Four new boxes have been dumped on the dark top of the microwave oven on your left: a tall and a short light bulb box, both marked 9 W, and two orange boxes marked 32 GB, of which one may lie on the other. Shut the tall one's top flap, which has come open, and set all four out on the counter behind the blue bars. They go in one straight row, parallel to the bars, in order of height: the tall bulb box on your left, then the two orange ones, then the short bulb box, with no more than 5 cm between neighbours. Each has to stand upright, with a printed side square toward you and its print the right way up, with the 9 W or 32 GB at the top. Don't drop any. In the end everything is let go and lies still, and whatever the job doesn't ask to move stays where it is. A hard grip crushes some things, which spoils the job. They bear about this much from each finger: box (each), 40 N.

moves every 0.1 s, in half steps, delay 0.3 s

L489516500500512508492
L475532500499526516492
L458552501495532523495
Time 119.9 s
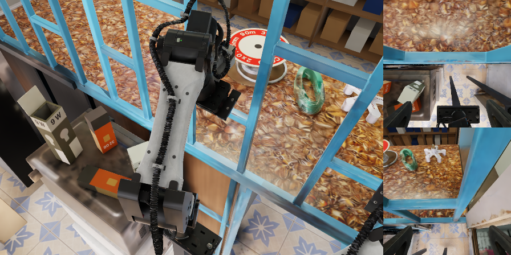C551 R600630310547557568583499444094 L509626369524589538585500447094

L446558501495534526500
L455550501495532523500
L452550503495530523500
L445550505495530523500
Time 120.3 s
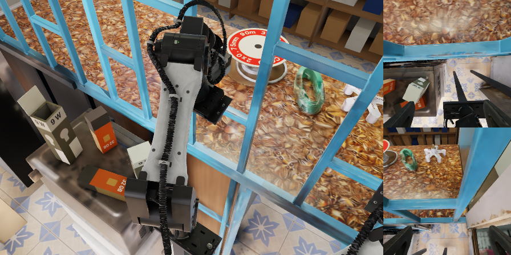C551 R600630310547557568583499444094 L505631369521592534582503442087

L435560506492528526500
L452542506495522520500
L451540505495522520500
L445542505495522520500
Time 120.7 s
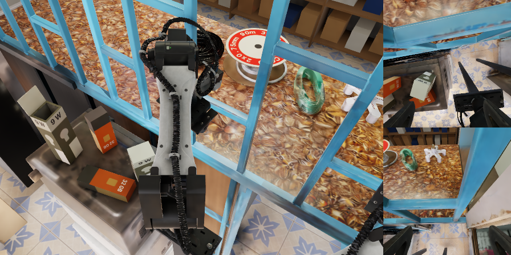C551 R600630310547557568583499444094 L496640369514596526573508433087

L431556502489520523500
L427560504486522523500
L424560507488524524500
L422558508488524524500
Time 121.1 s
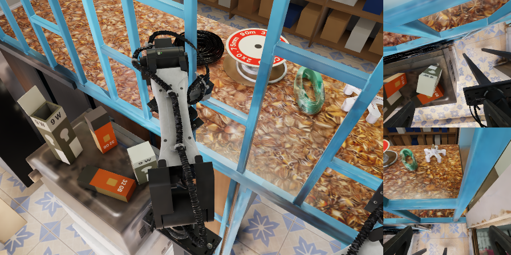C551 R600630310547557568583499444094 L487648369507598521567511427087

L425558511486524523500
L425560516485522521500
L427560518483520520500
L437560516482518516500
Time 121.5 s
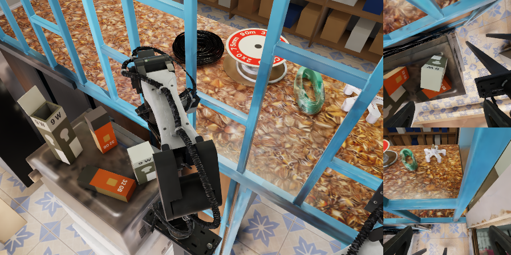C551 R600630310547557568583499444094 L477657370498599513561511421087

L448554513483514512500
L459546508483512509500
L467540502486508506500
L477524497490506504500
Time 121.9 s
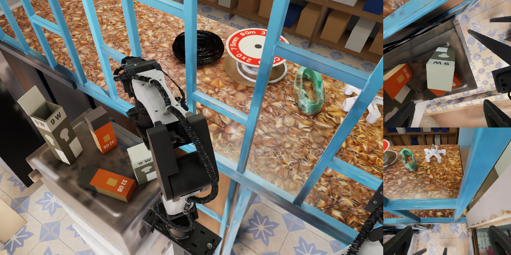C551 R600630310547557568583499444094 L468666374492599507554510417087

L483522495490506504500
L486520495489506503500
L486524492487504502500
L487526490486504500500
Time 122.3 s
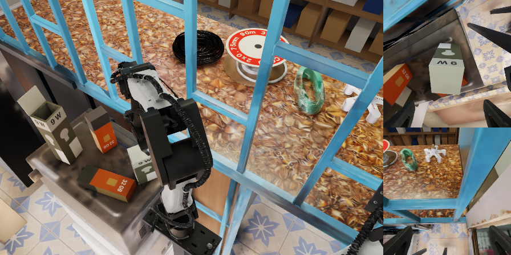C551 R600630310547557568583499444094 L463672376489599502551507414087

L489522489489504500500
L489522489489504500500
L489522489489504500500
L490518487489504500500
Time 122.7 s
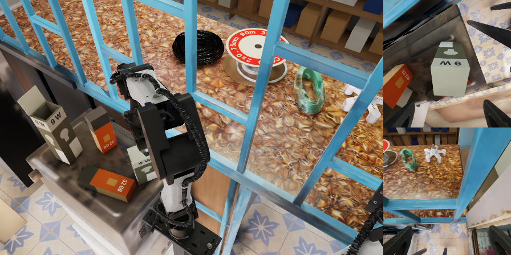C551 R600630310547557568583499444094 L461675377488599500549506413087

L494512486489502500500
L497508483490502499500
L498506484490502499500
L498506484490502499500
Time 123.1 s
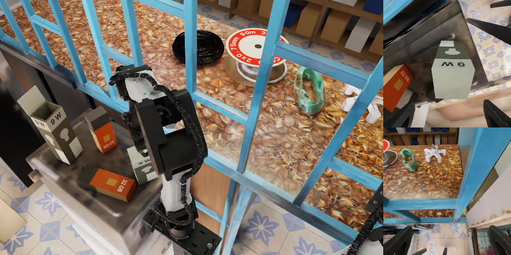C551 R600630310547557568583499444094 L460677378488599498548505413087

L498506484490500499500
L500506486493500499500
L501502487494500497500
L503500489
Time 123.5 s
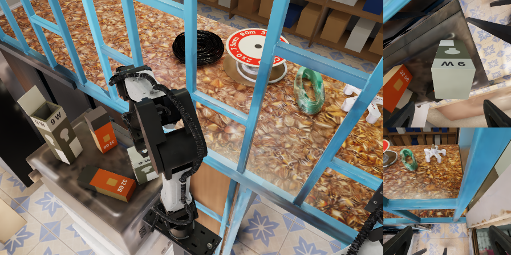C551 R600630310547557568583499444094 L460677378487599498548504412087

L504500490
L506500491
L504500493
L504500496
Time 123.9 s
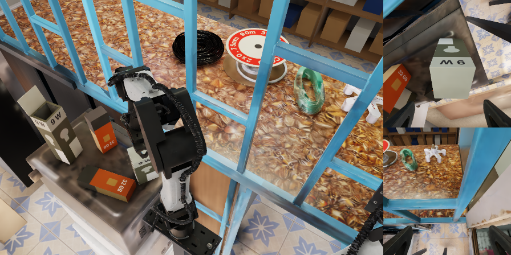C551 R600630310547557568583499444094 L459677377487599496548503412087

hold
hold
hold
hold
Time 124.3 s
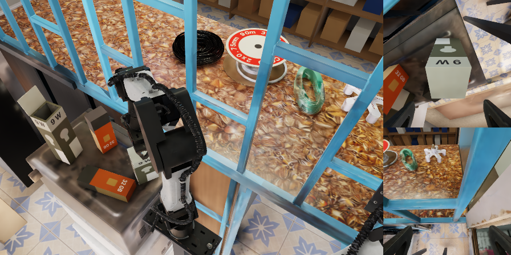C551 R600630310547557568583499444094 L459677376488599494548501412087

L487516510502496516500
L473530519503492528500
L473550522500492534500
L478558529500494537500
L486554526500496531500
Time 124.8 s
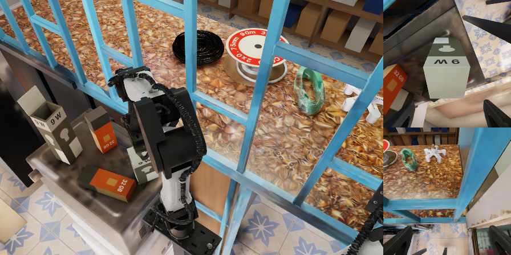C551 R600630310547557568583499444094 L459678376488599494548500412087

L490548521500498525500
L492532520503498517500
L497524517504500513500
L499514516506500508500
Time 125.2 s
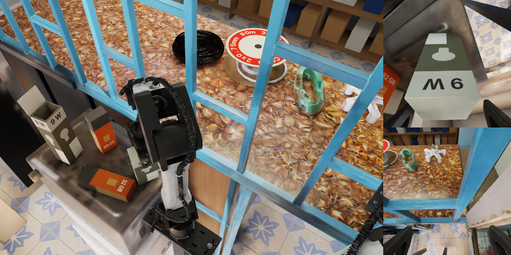C551 R600630310547557568583499444094 L459688375475596485548499412087

L502510513504500507500
L497506514506500506495
L497504514506498506495
L496504516506498506491
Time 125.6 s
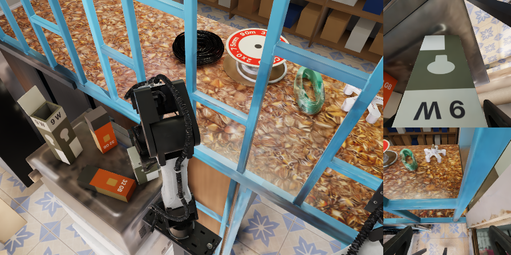C551 R600630310547557568583499444094 L459692375472595483547498412087

L496504516506498506491
L496502516507498507491
L496500516507498507491
L499500513506500506491
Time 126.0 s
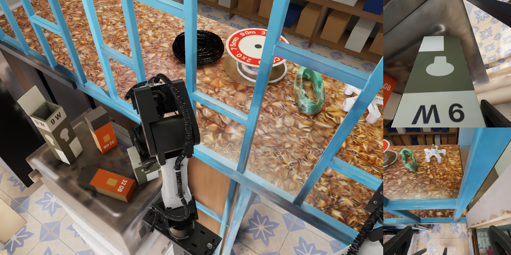C551 R600630310547557568583499444094 L460692374472594482547497412078

L499500510504500504491
L497500506503500503491
L499500501501500501491
L500500500500500500491
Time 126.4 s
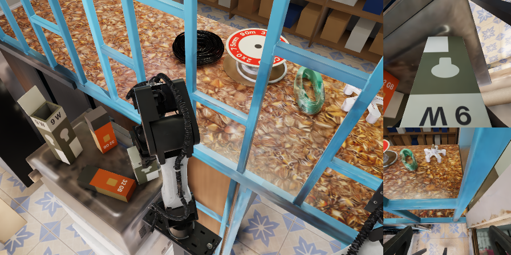C551 R600630310547557568583499444094 L459692376470594484547500412065

L501500499500500500491
L501500499500500500491
L501500499500500500491
L501500499500500500491
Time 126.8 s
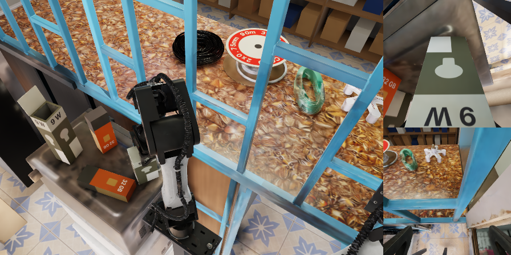C551 R600630310547557568583499444094 L459692376470594485547501412055

L501500499500500500495
L500500500500500500495
L508472483494500494495
L517444466487502490506
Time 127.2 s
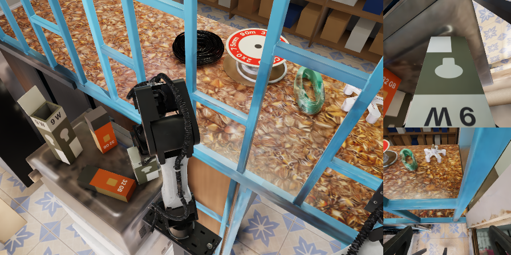C551 R600630310547557568583499444094 L459692376470594485547501412052

L526412459496500487500
L533384463510498484500
L542362474528496488500
L551354477535494490500
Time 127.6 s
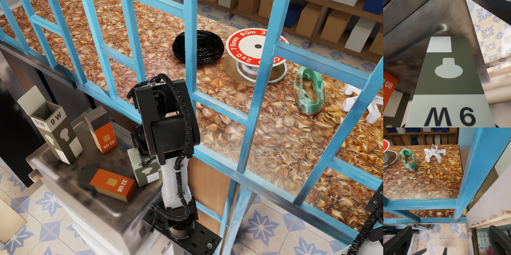C551 R600630310547557568583499444094 L460691374471594482547498412052

L551374482534496491500
L549396489528500491500
L542416494524502493500
L540420500525504494500
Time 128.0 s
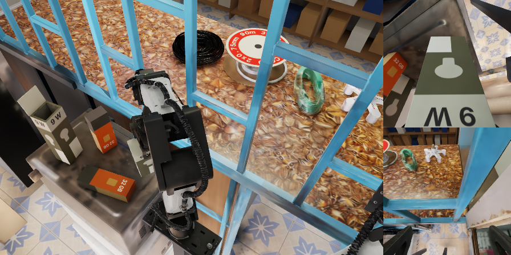C551 R600630310547557568583499444094 L464672371471596496548511413052

L530436501521502495500
L518452501517500494500
L511470500508498494500
L509476503508500494500
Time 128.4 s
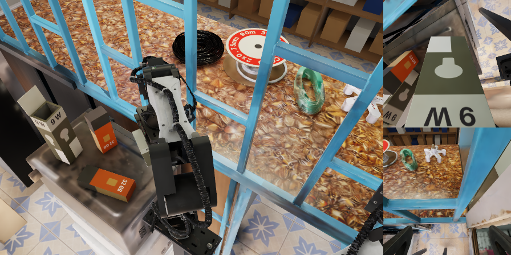C551 R600630310547557568583499444094 L469661370471595508547521414052

L509474506508500494500
L507474507510500496500
L506478506508500497500
L503486503506500497500
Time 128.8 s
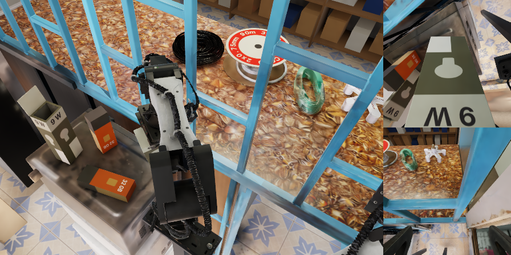C551 R600630310547557568583499444094 L470659369471595510547523415052

L503492500
hold
hold
hold
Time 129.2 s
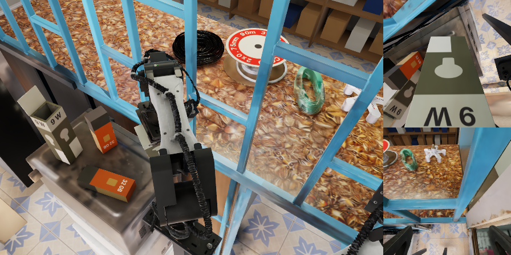C551 R600630310547557568583499444094 L471656370473595513547525415052

hold
L515484487506492497500
L531468474510486493500
L548440468521484490500
L559422468530484487500
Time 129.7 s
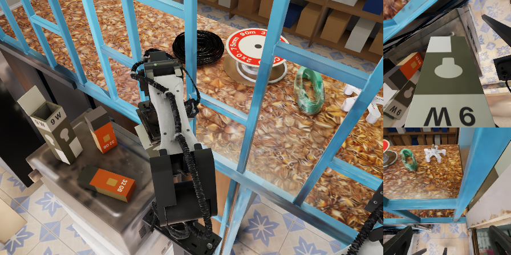C551 R600630310547557568583499444094 L472656370474596513547525415052

L563414470538486484500
L563412472541488481500
L559418479541490475500
L558424489539492471500
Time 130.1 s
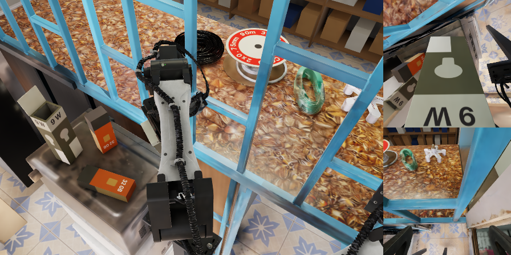C551 R600630310547557568583499444094 L477648366476594523551533421053

L558430501538490464500
L559430508535492459500
L553440515526490459500
L547450521519490463500
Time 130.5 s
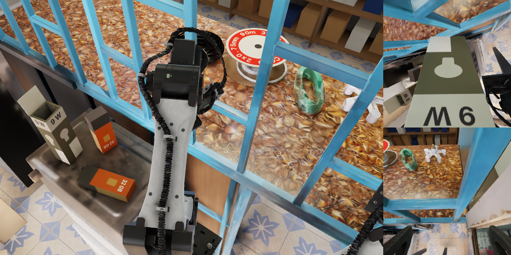C551 R600630310547557568583499444094 L487633361485588545556545430053

L544458523514492466500
L546462525512492467500
L556452543508488460500
L567444557504484453500
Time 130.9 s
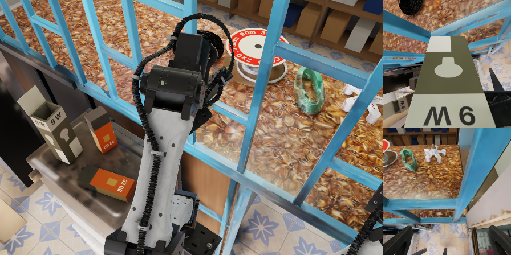C551 R600630310547557568583499444094 L494623360500581558566543439053

L569452581498476456500
L566472595492472462500
L555486593491474469500
L548498597491470475500
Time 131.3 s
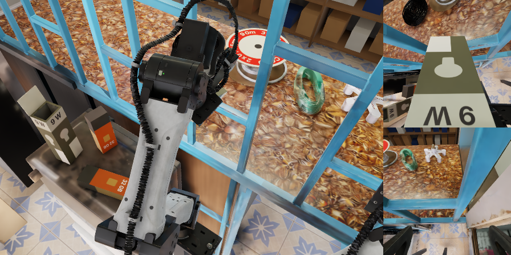C551 R600630310547557568583499444094 L501616362511579561576533444053

L548502600494470477500
L548506600495470479500
L551514600494470480500
L554522600493470482500
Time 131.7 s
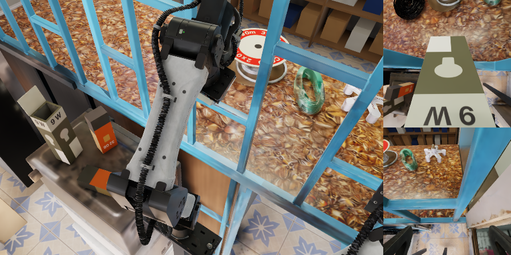C551 R600630310547557568583499444094 L507616372513584553585519450053

L555526595494470483500
L555534593491468483500
L555540590487466482500
L546532576491470483500
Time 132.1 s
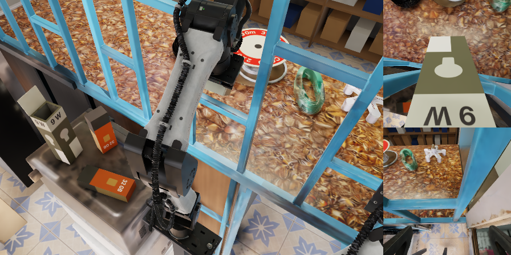C551 R600630310547557568583499444094 L513620383511589545592509462053

L546538567490466482500
L549546559486464480500
L552550556483458480500
L554558550479456479500
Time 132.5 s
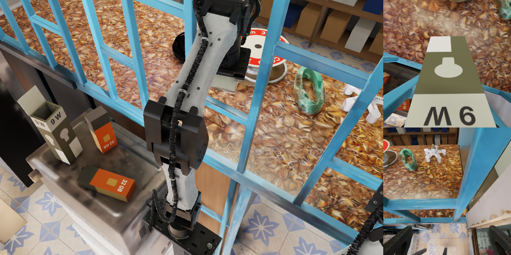C551 R600630310547557568583499444094 L520627394508593535597500478053

L553560540479454479500
L550558535479454479500
L550554529479454479500
L551558528477454480500
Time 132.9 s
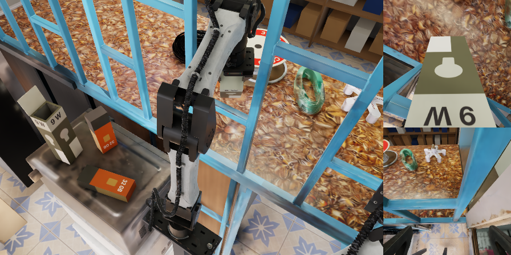C551 R600630310547557568583499444094 L525634399509596525600492498053

L551558525477452480500
L553558523477452480500
L551558519474452481500
L550564515473454482500
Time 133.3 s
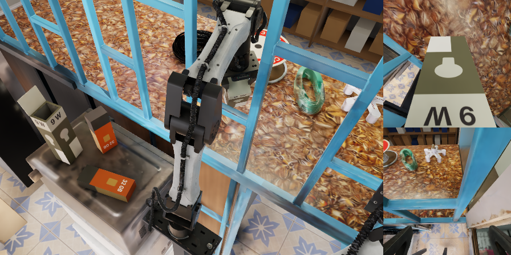C551 R600630310547557568583499444094 L530641400511598515597486519053

L548568511470454482500
L550570506469454483500
L548576499467454485500
L548580494466452486500
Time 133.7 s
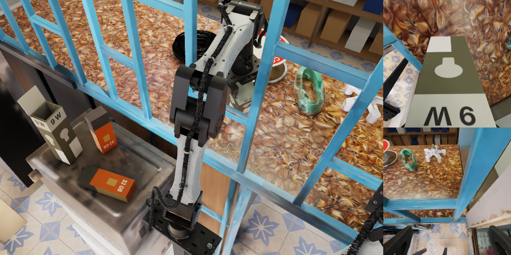C551 R600630310547557568583499444094 L536647402517598505587482546053

L547582487466454486500
L545580482467456488500
L539584471469462492500
L532582464472470495500
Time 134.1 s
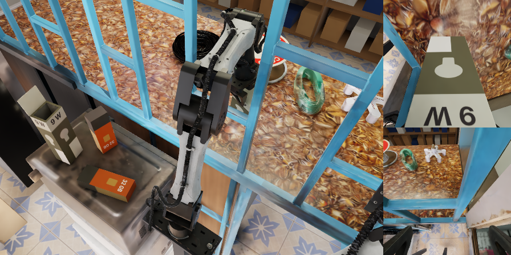C551 R600630310547557568583499444094 L541654402524597497573484567053

L526570467477478497500
L520558477486486497500
L515548487493490496500
L510546487494494497500
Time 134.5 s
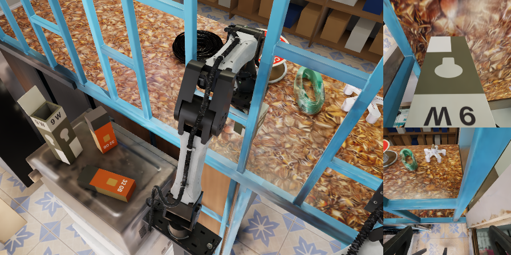C551 R600630310547557568583499444094 L545664398528595488559493581053

L508542489
L508532491
L507528490
L505528486496502499500
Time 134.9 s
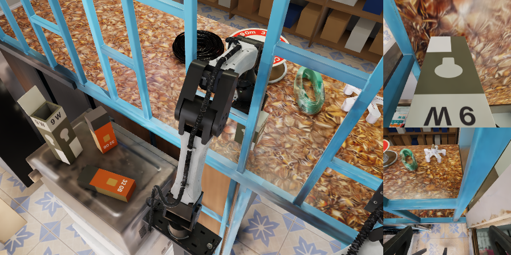C551 R600630310547557568583499444094 L546670396529595485554497584053

L504528484
L503530483
L503528483
L504522484
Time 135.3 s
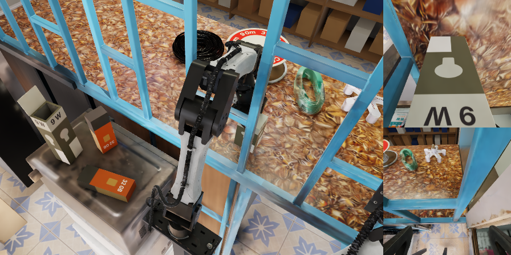C551 R600630310547557568583499444094 L546673396529595485554497584053

L506514489
L506514489
L504514487
L504514487
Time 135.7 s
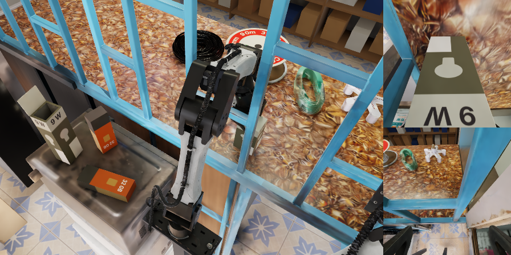C551 R600630310547557568583499444094 L545675395528595484554498584053

L503510489
L503504494
hold
hold
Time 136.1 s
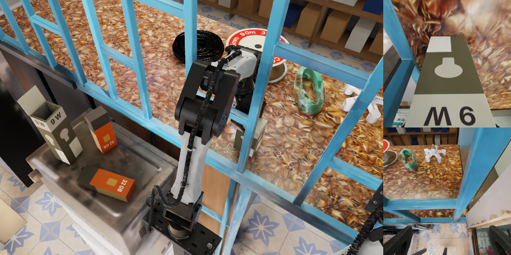C551 R600630310547557568583499444094 L546676394529594484554498584053

hold
hold
L500502500499502501500
L501506501497500503500
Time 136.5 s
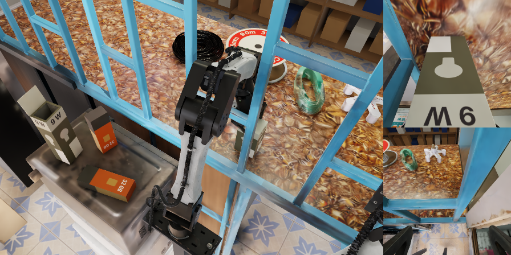C551 R600630310547557568583499444094 L546677394529594483554498584053

L501510501
L500512503496500504500
L500512503496500504525
L500510503496500504525
L500510503496500504516
L499512504
L499510504
L499510504
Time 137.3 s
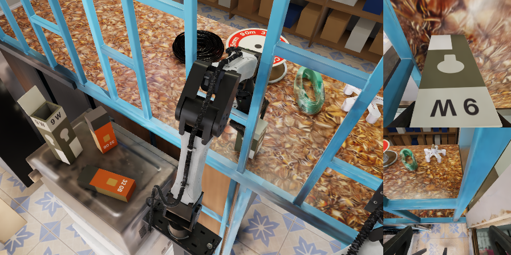C551 R600630310547557568583499444094 L546677393529594483555498584077

L487496493492502506500
L474480481486504509500
L463454483487506510500
L456438491492510509500
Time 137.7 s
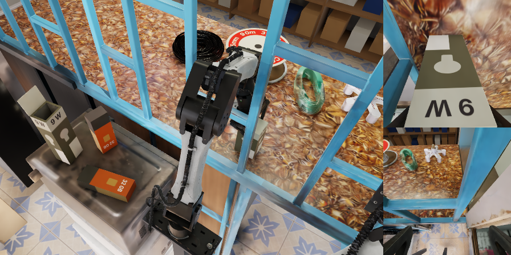C551 R600630310547557568583499444094 L547677394529594483555498584077

L455434509503520511500
L451438525513530513500
L455450532521540515495
L458464532526544517495
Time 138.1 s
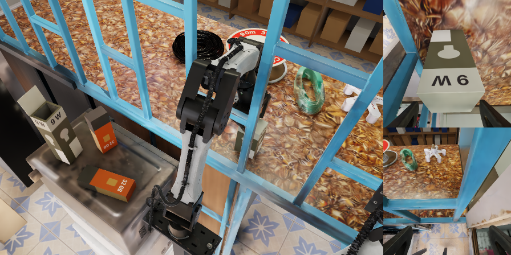C551 R600630310547557568583499444094 L546669394528594481557500582077

L456474527527546518491
L456476527529548519491
L455474526530550518491
L455468526533550518491
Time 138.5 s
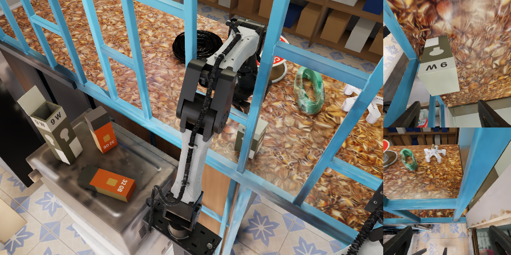C551 R600630310547557568583499444094 L543660399524596489570491571072

L455464523534552519492
L454454522537552519500
L454442519540552516500
L454434519543552516500
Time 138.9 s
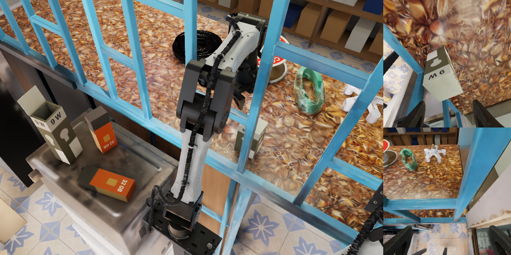C551 R600630310547557568583499444094 L540657402517598496585487551059

L454432516544552515500
L452438515543552516500
L451444513541552518500
L448452511540550519500
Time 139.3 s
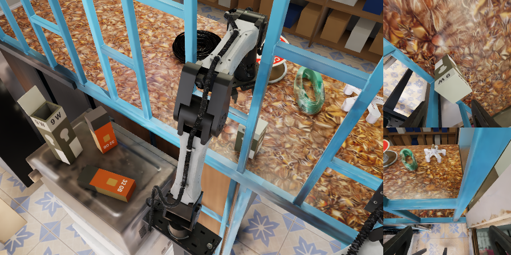C551 R600630310547557568583499444094 L536653403511599506595487527056

L446454512541550521500
L446452512543548522500
L445448502541546524500
L443446495541544526500
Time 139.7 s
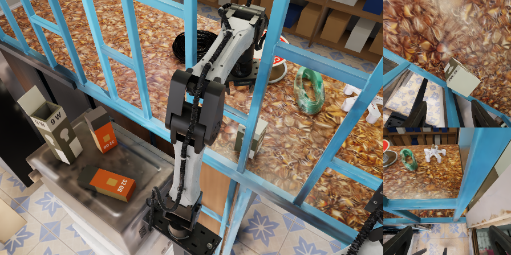C551 R600630310547557568583499444094 L531646401509598517600491501056

L439450477536532524500
L437452461533522521500
L441456457528514517500
L453466468524508512500
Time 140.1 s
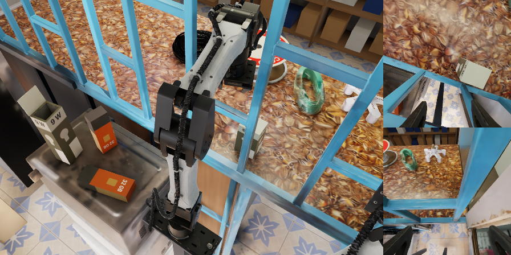C551 R600630310547557568583499444094 L525640397507596529597500477056

L457474472519502510495
L460486475514498508495
L461488474513496507491
L463486475514496505491
